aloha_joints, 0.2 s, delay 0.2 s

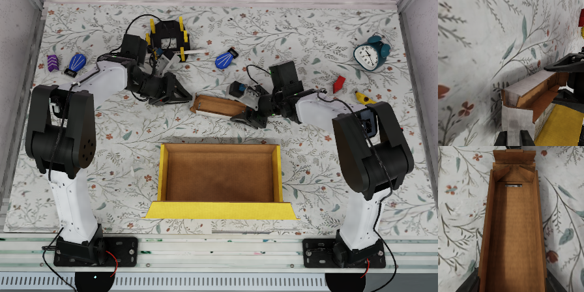R joints 21 119 66 -5 -41 -46, 380 -42 13, 14 75 -64, 98 -19 0, 51. L joints -10 127 84 -34 51 -11, 408 96 38, 1 -79 -61, -11 -61 79, 10. Camera -6 11 867, 31 -1 -95, 1 -100 1
[-0.183, 2.213, 1.460, -0.587, 0.894, -0.196, 0.11, 0.360, 2.083, 1.146, -0.080, -0.724, -0.795, 0.56]

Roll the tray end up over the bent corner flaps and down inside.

[-0.233, 2.195, 1.434, -0.524, 0.841, -0.260, 0.28, 0.360, 2.083, 1.146, -0.080, -0.724, -0.795, 0.52]
